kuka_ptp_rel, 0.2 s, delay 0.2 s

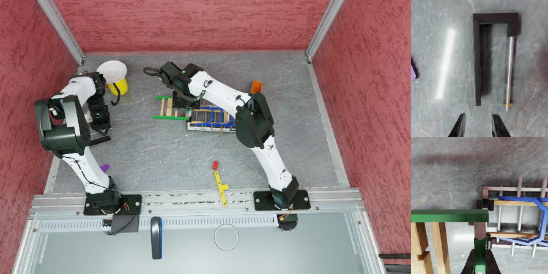R joints 48 129 120 -69 10 50, 350 35 111, 25 3 -97, -6 -100 -4, 12. L joints 7 105 73 -67 -9 -100, 282 369 63, -19 15 -97, 95 29 -14, 28. Camera -195 -17 917, 46 -2 -89, -3 -100 0

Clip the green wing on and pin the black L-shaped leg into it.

R: PTP_REL {A1 -0.01, A2 0.11, A3 0.35, A4 -0.26, A5 -0.09, A6 0.13}
R: GRIP(0.0)
L: GRIP(29.0)
